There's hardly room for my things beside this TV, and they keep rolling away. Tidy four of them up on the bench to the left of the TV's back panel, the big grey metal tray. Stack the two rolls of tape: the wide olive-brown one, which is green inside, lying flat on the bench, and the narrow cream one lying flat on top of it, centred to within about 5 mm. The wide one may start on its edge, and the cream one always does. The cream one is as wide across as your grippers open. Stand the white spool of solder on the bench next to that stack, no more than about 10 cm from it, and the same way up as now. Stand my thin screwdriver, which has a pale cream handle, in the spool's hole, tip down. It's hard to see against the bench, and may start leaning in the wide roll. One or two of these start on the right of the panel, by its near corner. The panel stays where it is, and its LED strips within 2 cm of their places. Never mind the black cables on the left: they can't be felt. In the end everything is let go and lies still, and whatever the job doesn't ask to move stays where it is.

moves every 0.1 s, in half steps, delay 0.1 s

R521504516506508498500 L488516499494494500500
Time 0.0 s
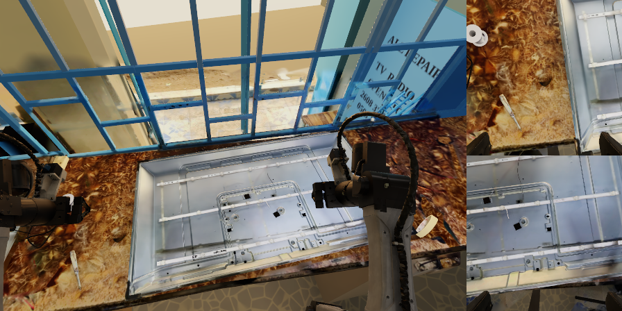C550 R565648336496589546600500508094 L389648323498589546600499508093

R540508531510514499500 L474534498488488499500
R579528540510528499500 L452574495474478496488
R609544542508538499500 L432604491465468491488
R635560544506544498495 L419628486455462489483
R645566549504546500495 L413638484453460489489
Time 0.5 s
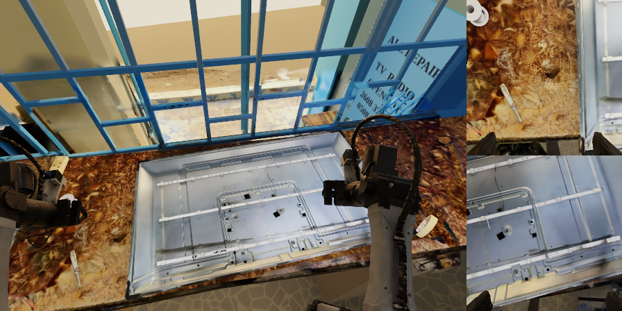C550 R581655341505588547600499491092 L380663321497596529598497521077

R653560549504544500487 L413640482451460486484
R655554549504542498489 L413640478449462484489
R657546549504540498479 L418636476451464484485
R657538551506538498485 L422634472451466482490
R662526556508534497477 L436616473455472483488
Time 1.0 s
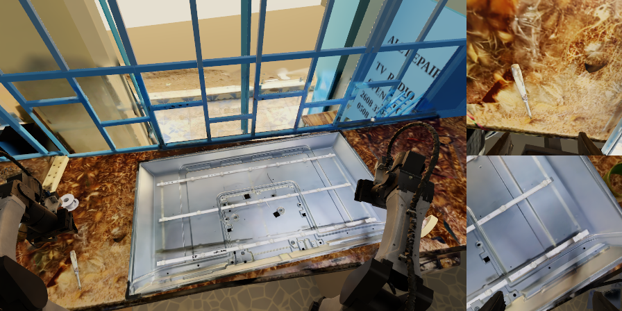C550 R611671348516590540593500463065 L363692319505600496590497544052

R666520558511532493484 L444598476461476485493
R663532554511530493482 L457562487475482490494
R657546551510528495490 L467536492482486495500
R647566545508524497490 L481512491488490497500
R643578544506522496494 L491500489492494497500
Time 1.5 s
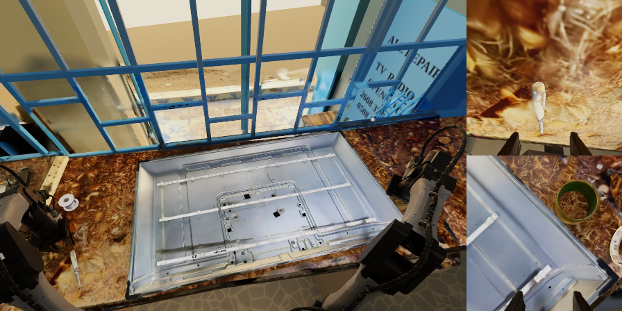C550 R642682358525589539584500446039 L355708317514597481584499554044

R629590539504520496500 L497496486492496497500
R620598535504518498500 L499494486492496497500
R600590527504516498500 L499494486492496497500
R590576525504514498500 L499494486492496497500
R571550519504510496500 L501496486492496497500
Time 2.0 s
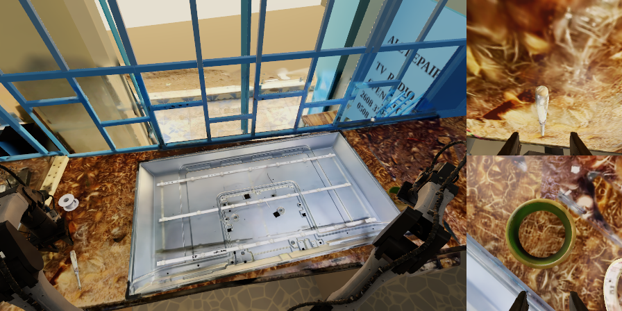C550 R663705363527590535578501438036 L354707317514597480584499555044

R555530518506508496500 L505500488494498496500
R533510510504506496500 L505500490
R522500506504504498500 L504500496
R516496503
R512500503
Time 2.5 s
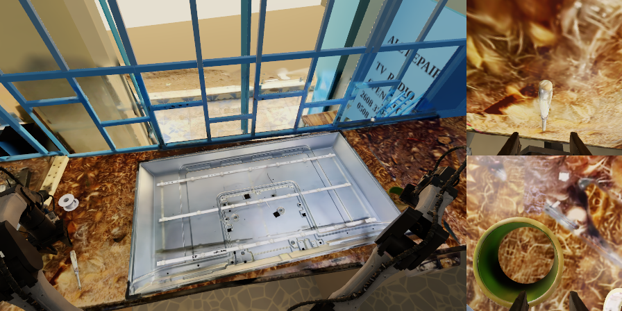C550 R669708365529589536577500437036 L354707315515596478583500556044

R512504501
R510506499
R508506499
R506504496
R502500500
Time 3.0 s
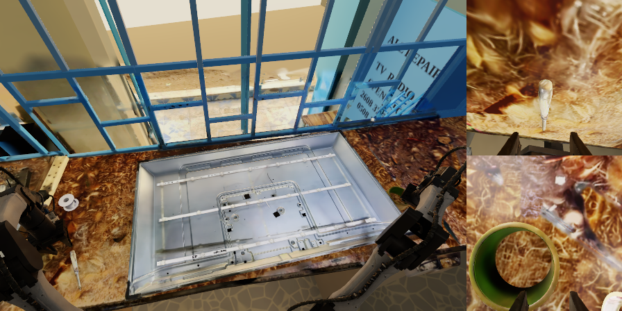C550 R670709365530588536576501435036 L355707315515596478583500556044

hold
hold
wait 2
R510506507502500498500 L500516498502504504500
R521512514504500498500 L502532496506506506500
R527528518 L507548490506506504500
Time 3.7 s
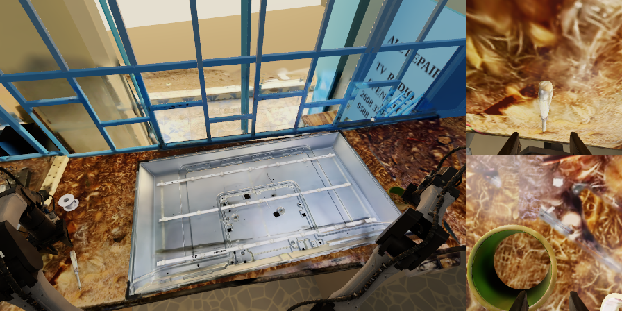C550 R672709366531588537576501435036 L355710315516596477583500556044

R527540520 L505548490506504504500
R519542515 L500540496508504507500
R515536515 L500538496508504507500
R511522513 L500532496506504506500
R511512515 L500526498506504504500
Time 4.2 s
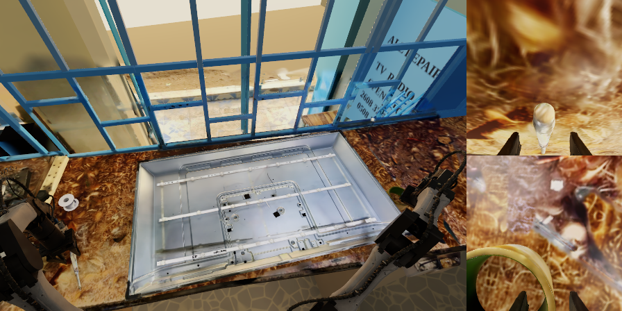C550 R675717369530588536576501435036 L358720311517596476584499555044

R507502513 L498518500506504504500
R505500508 L500516496504502504500
R500498506 L500512496
R500498506 L500512496
R500500504 L500512496
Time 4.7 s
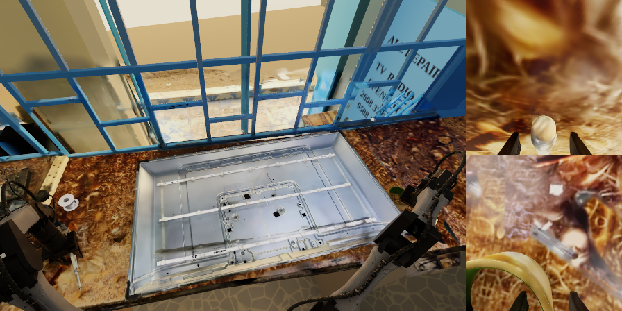C550 R676718370531588537576501435036 L358722311516596477584499555044

R500500504 L500512496
R500500504 L500512496
R500500504 L500512496
L500512496
L500512496
L500512496
L500512496
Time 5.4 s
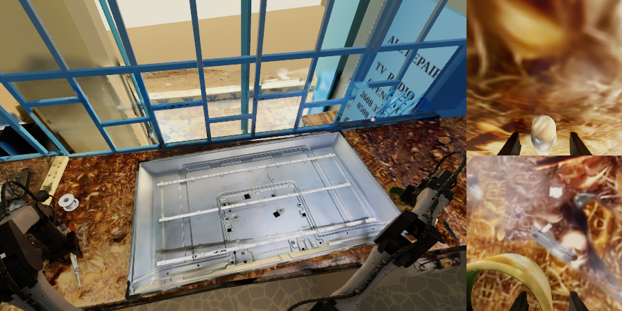C550 R677718370531587538576501435036 L358722311516596478584499555044

L500512496
L500512496
R498502500500500502465 L500512496500502502460
R498502500500500502465 L500512496500502502460
R498502500500500502486 L504510498502502498479
R498502500500500502491 L504510500502502498486
R498502498500500502491 L504510500502502498486
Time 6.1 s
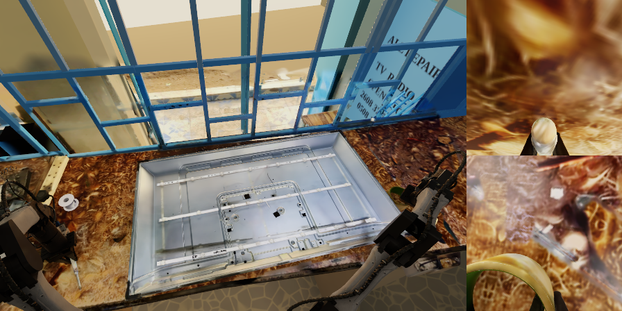C550 R677718370531587538576501435011 L357722310514596477584501554015

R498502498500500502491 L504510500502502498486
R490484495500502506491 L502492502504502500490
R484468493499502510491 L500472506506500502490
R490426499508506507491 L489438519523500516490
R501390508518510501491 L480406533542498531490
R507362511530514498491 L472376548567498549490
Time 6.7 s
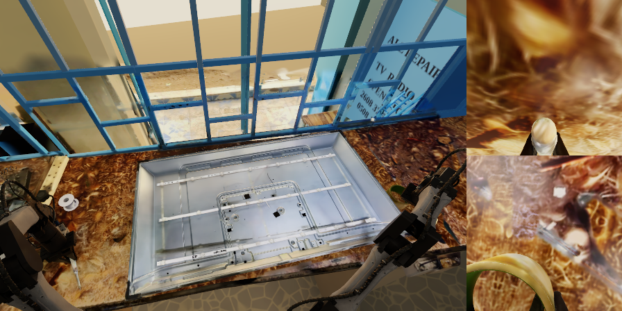C550 R675712371529587539574506434011 L357718311510598482584502554015

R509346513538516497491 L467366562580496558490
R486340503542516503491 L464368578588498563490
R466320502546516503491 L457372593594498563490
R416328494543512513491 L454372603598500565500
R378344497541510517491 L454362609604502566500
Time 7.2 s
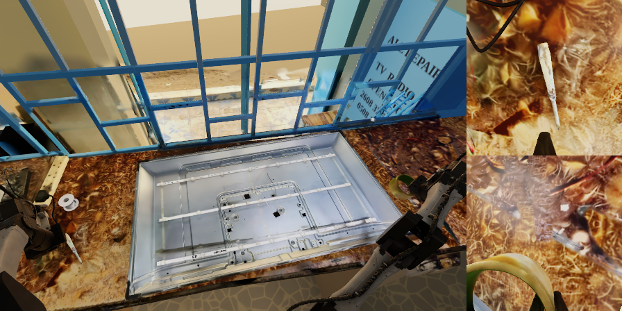C550 R670695371526582551566524428011 L352696319474592530582505557000

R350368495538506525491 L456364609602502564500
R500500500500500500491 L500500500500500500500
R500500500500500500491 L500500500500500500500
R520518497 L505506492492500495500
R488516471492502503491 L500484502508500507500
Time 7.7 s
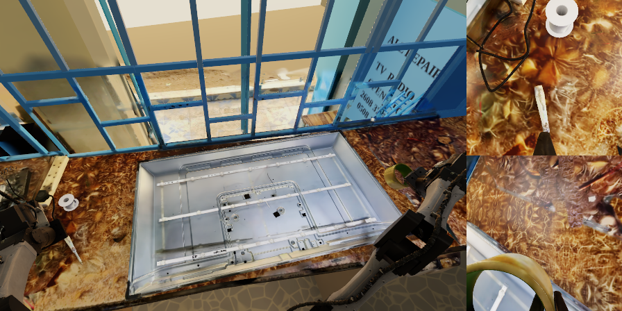C550 R659691370518582555561535428011 L351694324465583544582504557000

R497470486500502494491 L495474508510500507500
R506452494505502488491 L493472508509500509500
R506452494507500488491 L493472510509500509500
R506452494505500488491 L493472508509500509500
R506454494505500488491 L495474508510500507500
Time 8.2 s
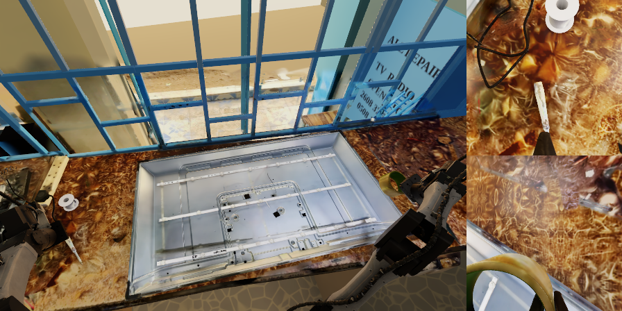C550 R658692369516583553560535428011 L351693324464582545582504557000

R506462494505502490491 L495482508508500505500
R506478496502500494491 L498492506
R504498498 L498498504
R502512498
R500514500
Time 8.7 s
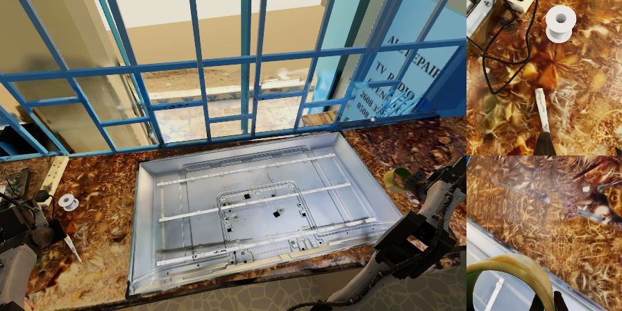C550 R659686368521581556561534428011 L350690325462579548582504558000

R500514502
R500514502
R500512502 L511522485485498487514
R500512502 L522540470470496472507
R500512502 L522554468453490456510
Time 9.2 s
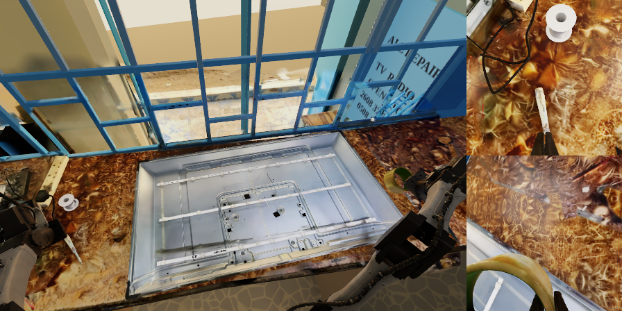C550 R659686368521581555561533429011 L351692324465583544582504558010

R500512502 L516554473444486446500
R500512502 L510552479436482439515
R500508502 L510554473433478435511
L508554475433478435516
L510552473432478437511
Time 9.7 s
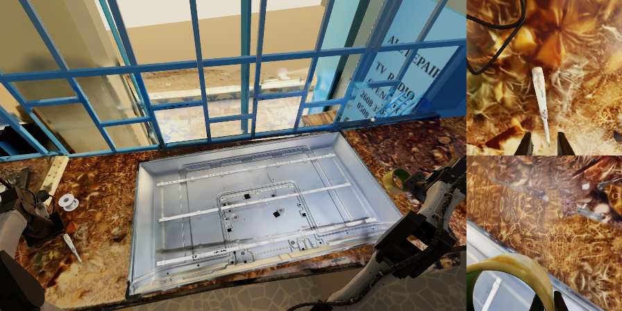C550 R659688368520581555561533428011 L348702326491599511577500564028

R500494500 L510544477442480446512
R500494502 L512536477449482452507
R500496500 L514524475461486463506
R500496500 L512518477468488472500
L518508473476490478500
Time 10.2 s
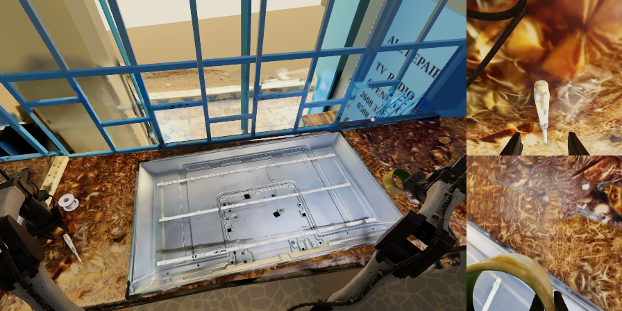C550 R659687368520581555561533428011 L345710329512599488572500570042

L518502473481492483500
L520500471485494485500
L516500475487494487500
L514502477489494489500
L514502479489494489500
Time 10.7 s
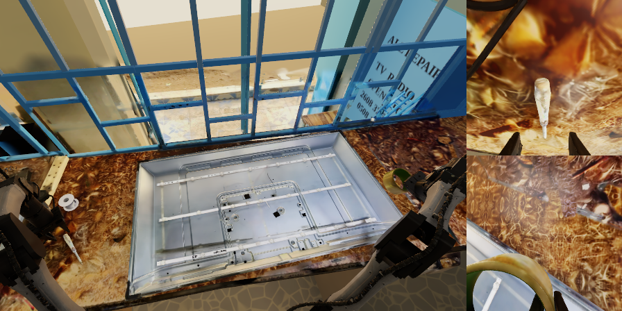C550 R659687368520581555561533428011 L346710328515598484571501571042

L511502481491496489500
L511502487493498491500
L509502491494500496500
L504500496
hold
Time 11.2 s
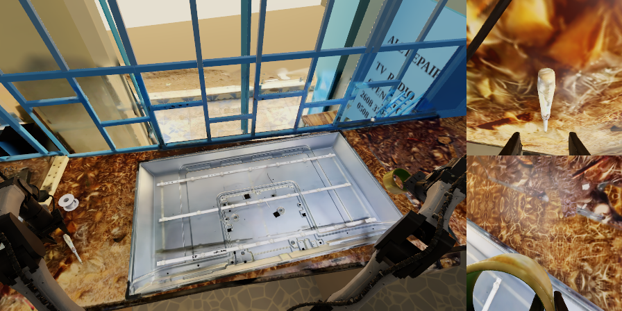C550 R659687368520581555561533428011 L347710326520596480569501572042

hold
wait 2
L500516504502502502500
L498532506506502504500
L498548506504502502500
L498558506
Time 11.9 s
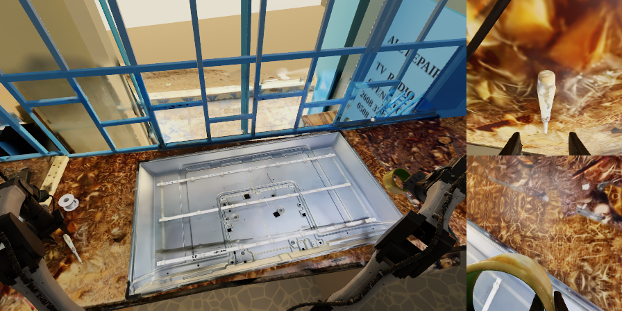C550 R659687368520581555561533428011 L347713325520596480569501572042

L493552510
L495550508502502502500
L498540506500502500500
L498534504
L500522502
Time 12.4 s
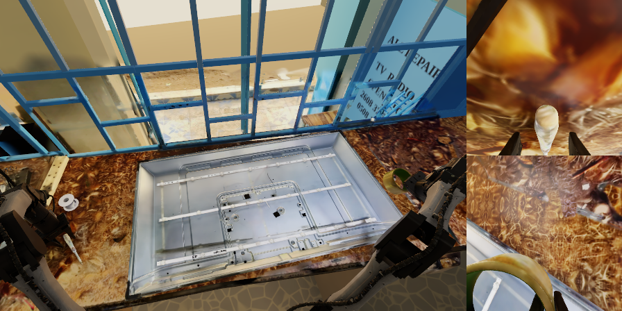C550 R659687368520581555561533428011 L347721326520596480569501572042

L500514500
L502510500
L502508498
L504508498
L504508498
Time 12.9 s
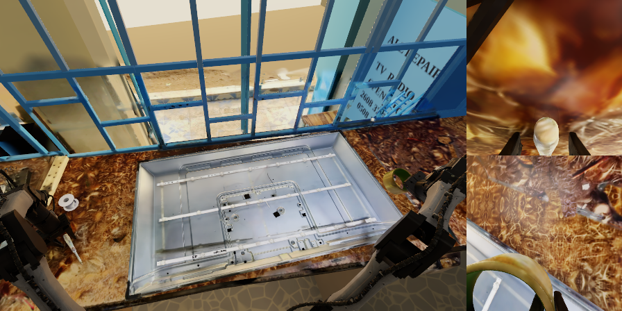C550 R659687368520581555561533428011 L346721327519596481569500572042

L504508498
L502508496
L502508496500502500460
L502508496500502500460
L506508500502502498480
L504508502502502500486
L504508502502502500486
